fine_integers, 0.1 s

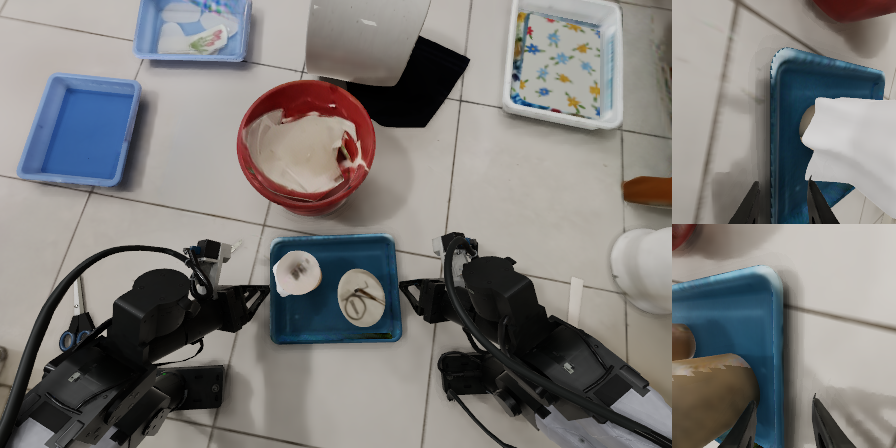R 173 -159 50, 29 45 -84, -2 -88 -47, 38. L 175 138 57, 28 -59 -76, 1 -79 62, 32. Camera 203 -1 557, 19 -3 -98, -4 -100 2
17257,-15905,4976,-26242,1186,-3818,3798,17453,13764,5709,24575,1304,3539,3192

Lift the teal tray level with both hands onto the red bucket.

17484,-15435,5753,-25823,1127,-3757,3297,17447,13764,5723,24561,1294,3558,3120
